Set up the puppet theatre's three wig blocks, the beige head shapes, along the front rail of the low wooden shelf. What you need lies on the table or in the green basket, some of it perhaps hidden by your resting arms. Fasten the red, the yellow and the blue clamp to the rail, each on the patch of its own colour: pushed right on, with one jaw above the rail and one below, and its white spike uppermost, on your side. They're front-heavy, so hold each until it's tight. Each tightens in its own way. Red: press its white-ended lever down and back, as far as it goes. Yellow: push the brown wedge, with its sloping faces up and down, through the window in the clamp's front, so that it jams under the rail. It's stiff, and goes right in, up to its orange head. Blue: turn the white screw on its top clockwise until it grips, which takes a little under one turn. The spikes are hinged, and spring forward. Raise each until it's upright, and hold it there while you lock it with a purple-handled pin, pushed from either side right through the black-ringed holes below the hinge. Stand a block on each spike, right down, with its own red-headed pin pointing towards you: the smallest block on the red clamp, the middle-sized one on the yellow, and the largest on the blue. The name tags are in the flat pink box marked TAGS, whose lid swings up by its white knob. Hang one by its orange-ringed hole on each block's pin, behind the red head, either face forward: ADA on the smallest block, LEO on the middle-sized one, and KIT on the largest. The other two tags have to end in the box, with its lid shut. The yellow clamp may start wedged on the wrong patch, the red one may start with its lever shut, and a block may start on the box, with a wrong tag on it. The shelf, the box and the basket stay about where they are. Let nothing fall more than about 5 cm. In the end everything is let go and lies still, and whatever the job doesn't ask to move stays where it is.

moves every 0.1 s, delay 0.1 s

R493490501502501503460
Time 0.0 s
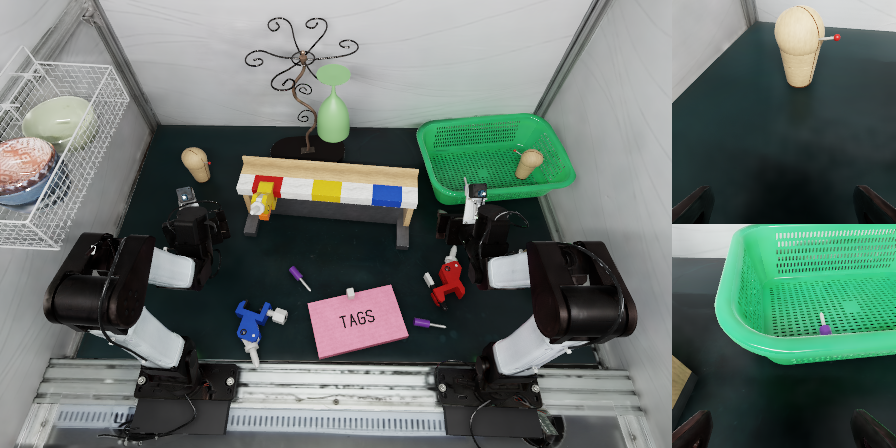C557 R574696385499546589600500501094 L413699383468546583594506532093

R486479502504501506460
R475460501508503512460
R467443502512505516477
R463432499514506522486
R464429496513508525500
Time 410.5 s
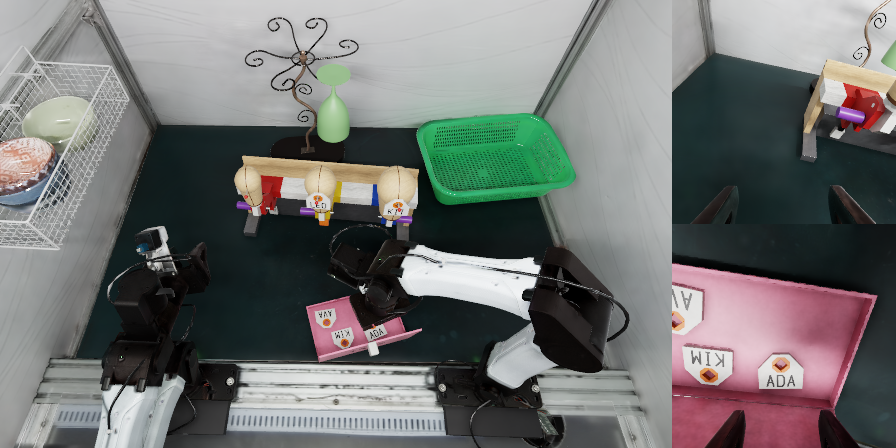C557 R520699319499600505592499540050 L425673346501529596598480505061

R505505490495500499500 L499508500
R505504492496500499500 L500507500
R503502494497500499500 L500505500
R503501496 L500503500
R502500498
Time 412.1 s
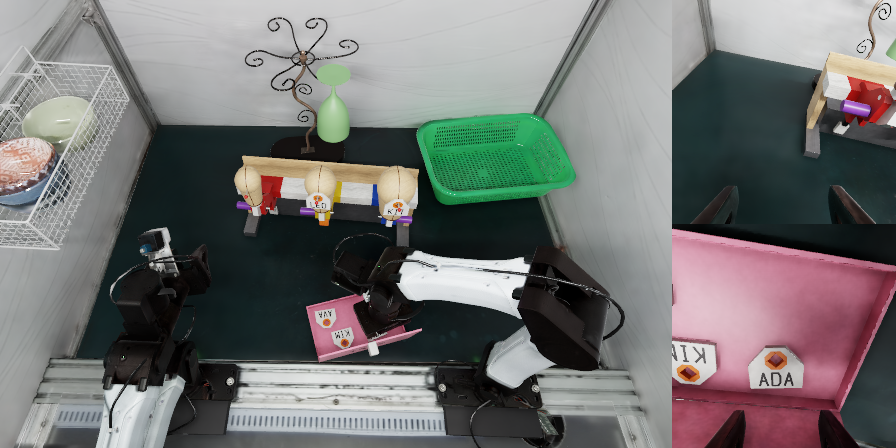C557 R523705315502600499592499539050 L425675346501531595598482505061

R492513504502500503500
R492511504501500502500
R493510503500500500500
R495508502
R495506502
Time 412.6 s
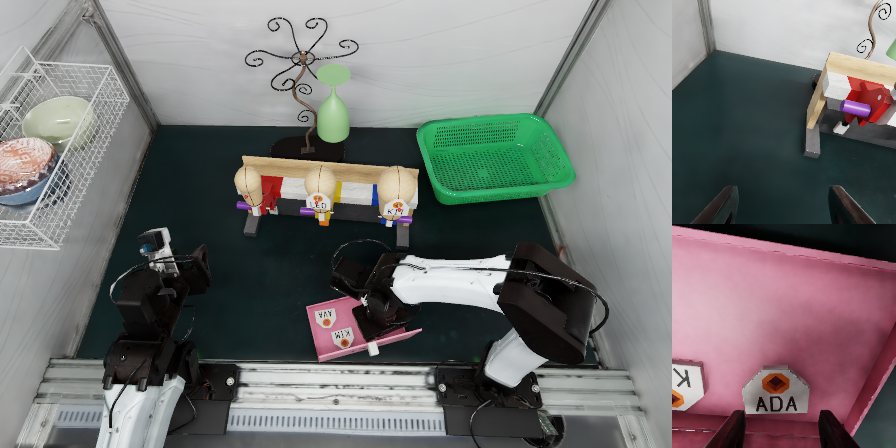C557 R522711316503600498592498539050 L425675346501531595598482505061

R494504502500500500500
R494503502500500500506
R494502502500500500506
R493499503501500502505
R493498503
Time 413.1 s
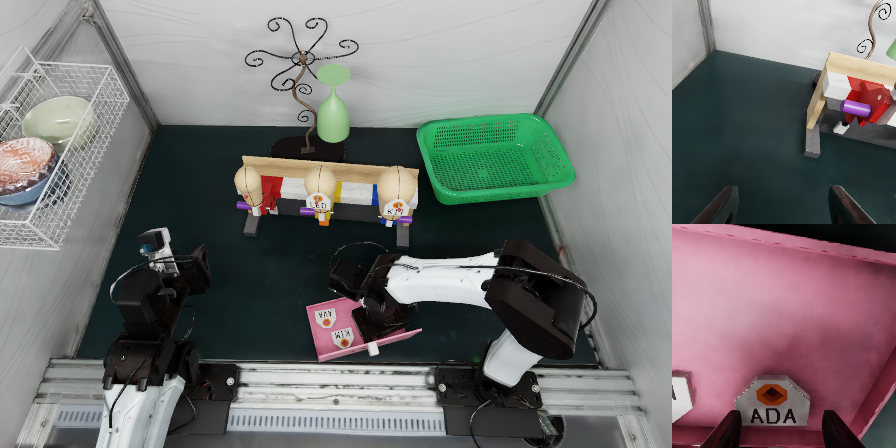C557 R523713315505600497592496539055 L425675346501531595598482505061

R493498503
R493498503
R493499502
R494499502
R497502502500500500500
R499505501499500498500
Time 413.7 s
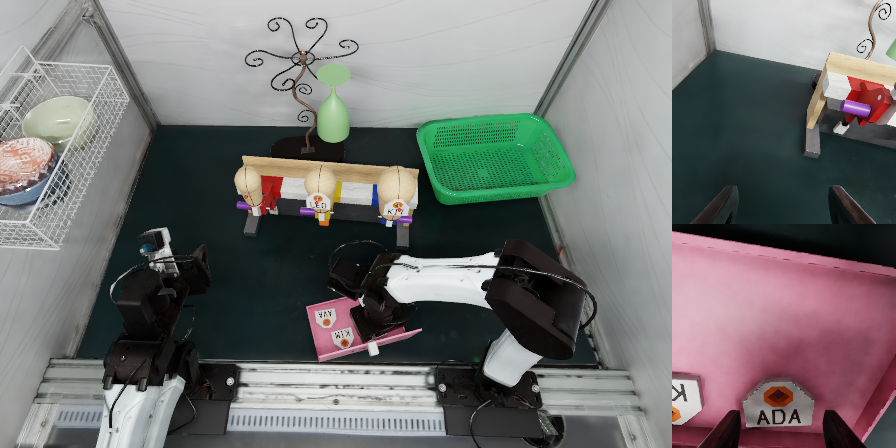C557 R521713316503600498592498539056 L425675346501531595598482505061

R500507500499500497500
R500507499499500497500
R501504500
R501503500
R501503500500500499495
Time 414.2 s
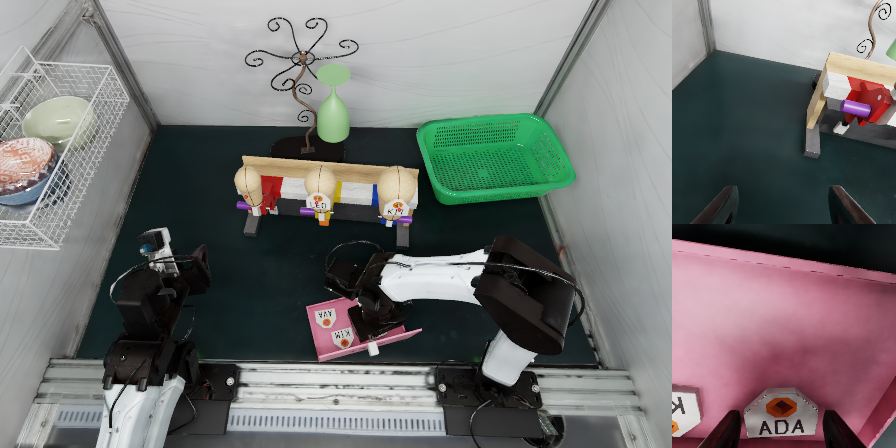C557 R521714316506600497592496539056 L425675346501531595598482505061

R501503499500500499495
R502503500500500499492
R503503500500500498492
R503503500500500498492
R504502500500500498492
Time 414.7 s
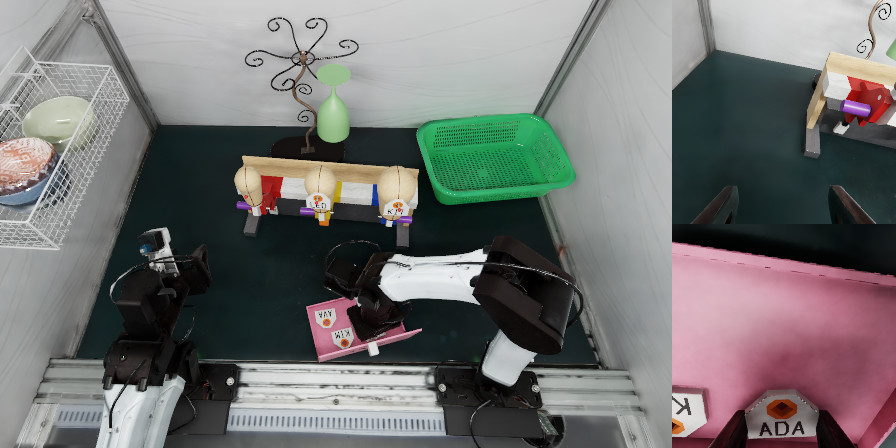C557 R520714316505600496592497539046 L425675346501531595598482505061

R505502500500500498492
R505502500500500498495
R505502500500500498506
R504502499
R504502499
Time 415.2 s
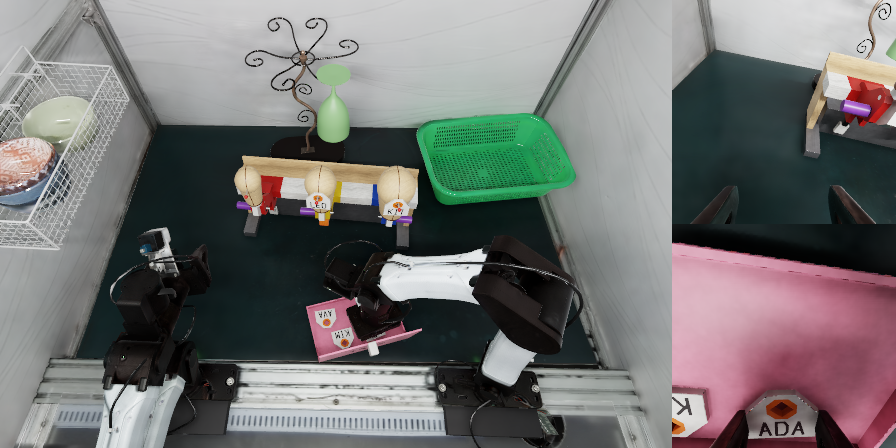C557 R520714316505600496592497539045 L425675346501531595598482505061

R504502499
R505502500
R505502500
R504502500
R504502499
R504502499
R504496499
R505489500
R504475500
R503462500501499498500
R484449514509491495500
R470441526518483490500
R457442533525475484500
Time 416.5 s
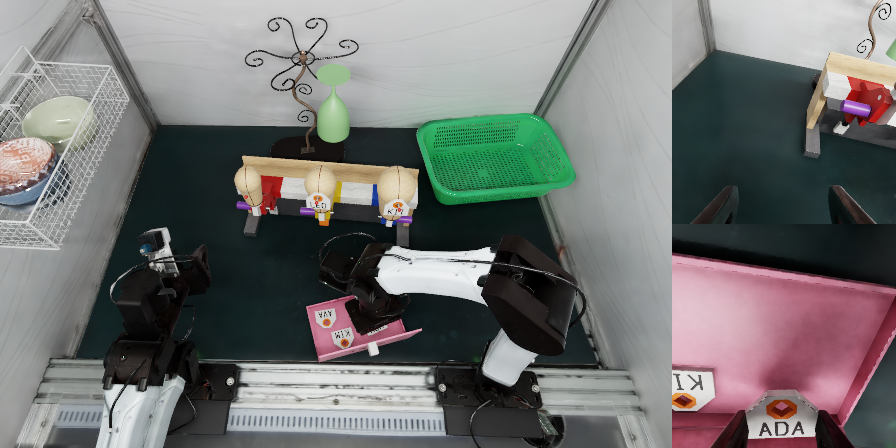C557 R518705319510600501591491541045 L425675346501531595598482505061

R457450533528472478500
R459454531530477479500
R457451532532481485500
R452445532534489496500 L501490497496503505500
R448442531534495505500 L501481495492506509500
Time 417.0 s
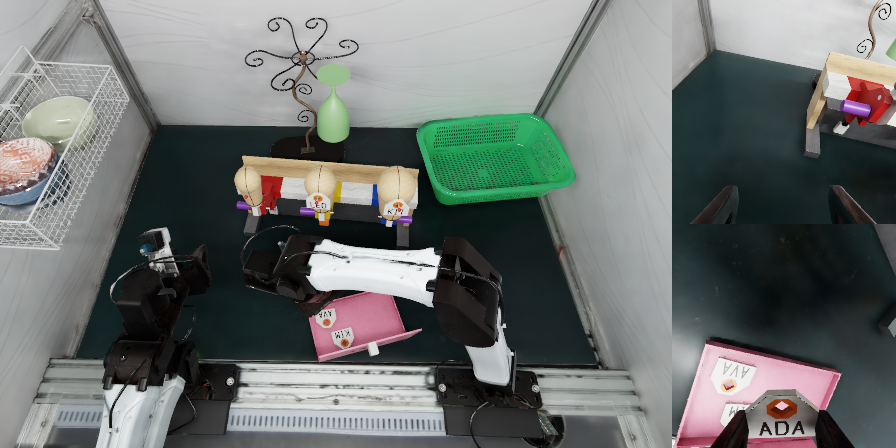C557 R493688332520590540573459556045 L424675346501531595598482505061

R447439530533503515500 L503462492486514514500
R446438528532509524500 L506447491482521518500
R450436526530513532500 L511439493482528517500
R452433524528516537500 L517439495482535514500
R457432522526517541500 L516443499486537509500
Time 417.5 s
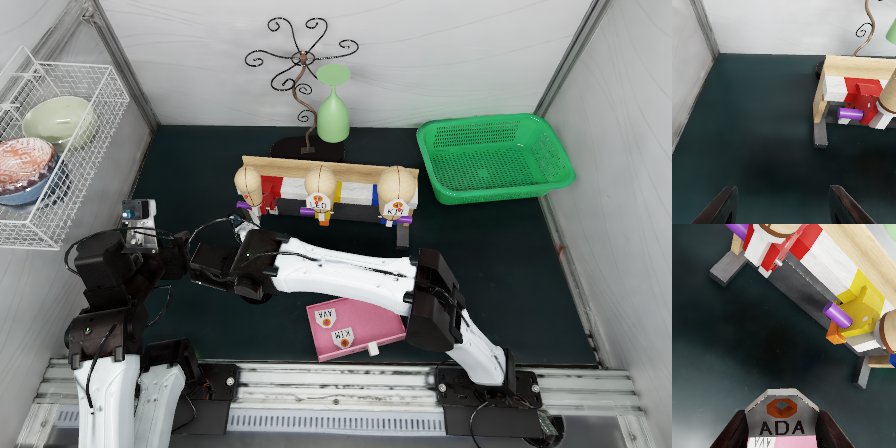C557 R471668343505570571584458535045 L421655345503547588600499496061

R459430520525518544500 L516442501490538504500
R471445522520515537500 L515452502495534500500
R479458525516512530500 L516459501499530497500
R489474519510508520500 L519478496501523496500
R493482512506505513500 L519489493501516496500
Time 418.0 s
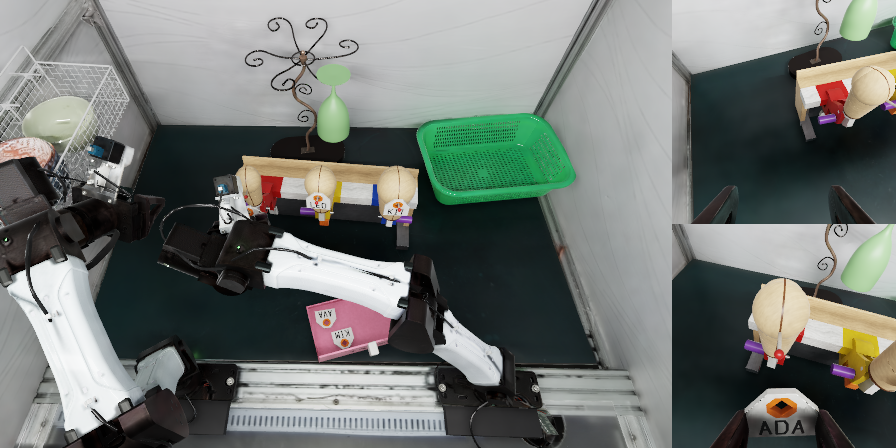C557 R459651351494550587599489513045 L418634350525557578594504467061

R496486508504503509500 L518495492501511497500
R497488505503502507500 L514495495501508497500
R498487503503501506500 L510493497502506498500
R498487503502501506500 L508493498502505498500
R499489502502501505500 L506494499502503498500
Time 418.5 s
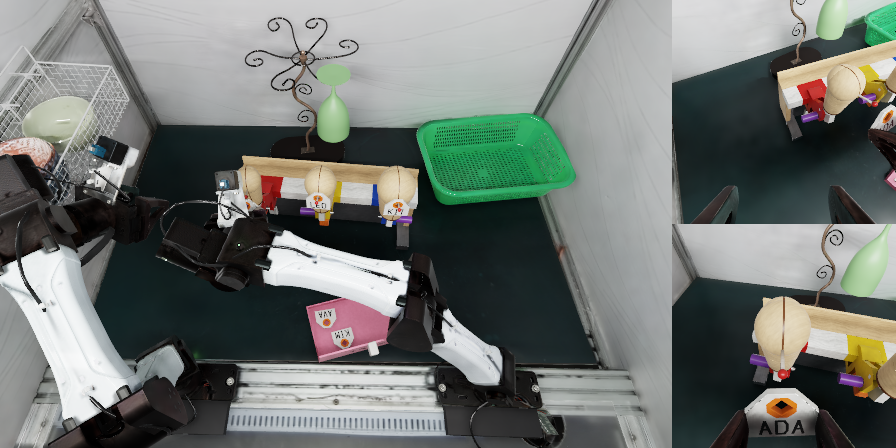C557 R457649353493546588599495510045 L421633348533557575591502458061

R501490502501501504500 L504497500
R501491501
R501492501
R501493500
R501496499
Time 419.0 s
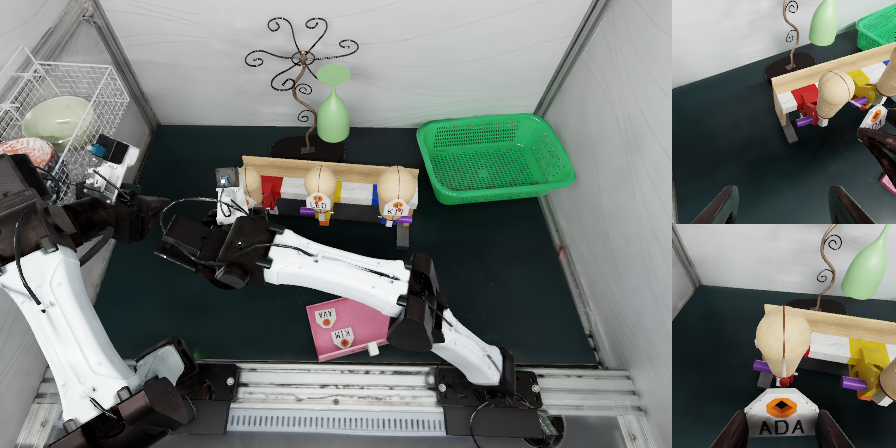C557 R457648354493545589600499509045 L423631347536555575590502456061

R502499499
hold
hold
hold
hold
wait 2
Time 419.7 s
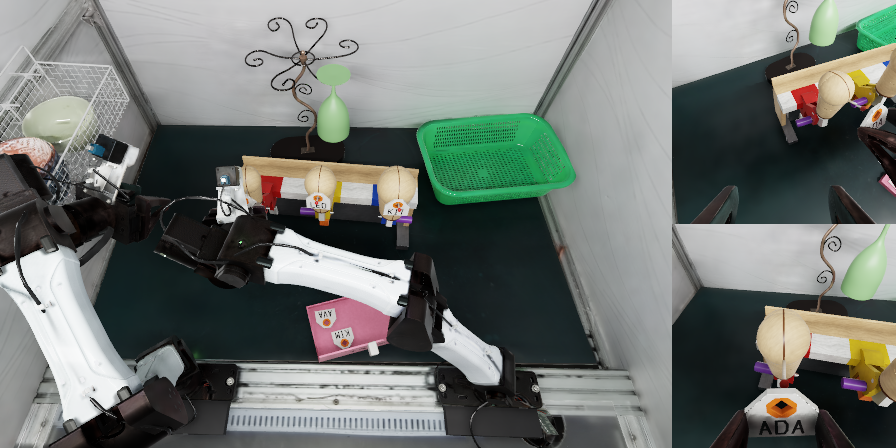C557 R457647354492545589600499509045 L423631347536555575590501456061

hold
hold
hold
hold
hold
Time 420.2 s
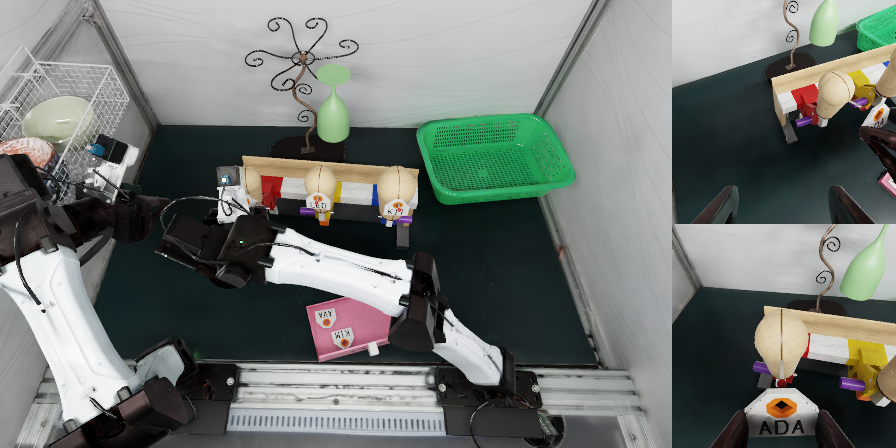C557 R457647353492545589600499509045 L423631347536555575590501456061

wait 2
R499501501
R498501503
R498502504500501500500
R498502506
R497503507
R496507508500501500500
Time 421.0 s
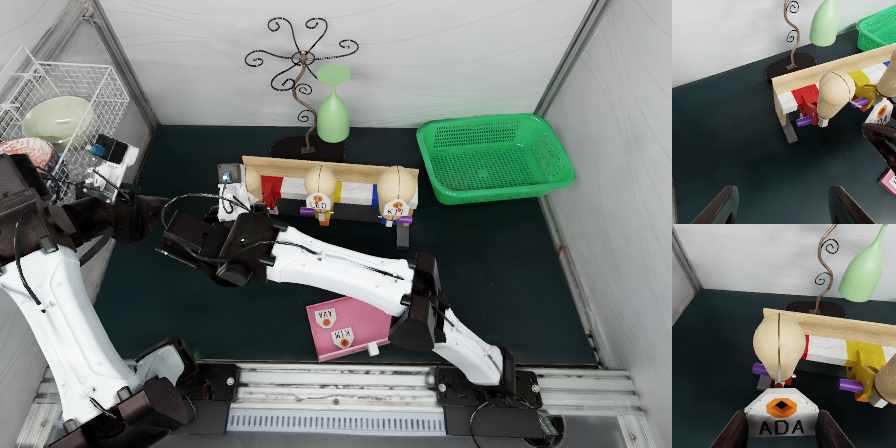C557 R458646354493545589600500508045 L423631347536555575590501456061

R495508506
R494508504
R493508503
R493508502
R493508502
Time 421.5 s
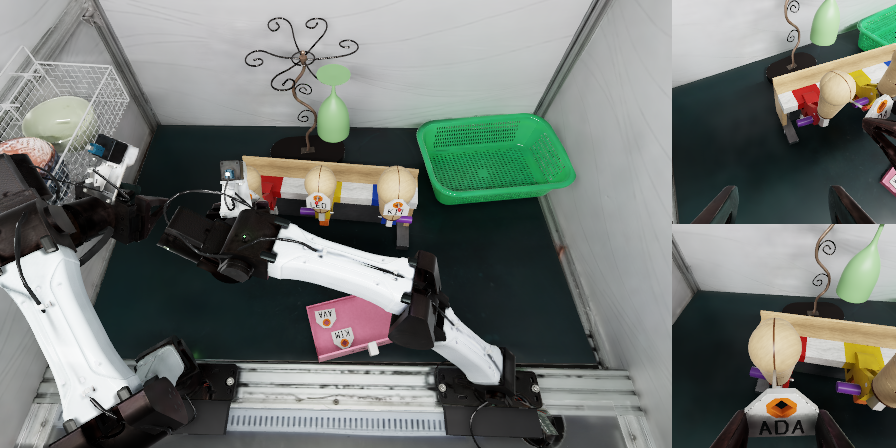C557 R458645355493545589600500508045 L423631347535555575590502457061

R494509502
R495510502
R497508502
R498504501
hold
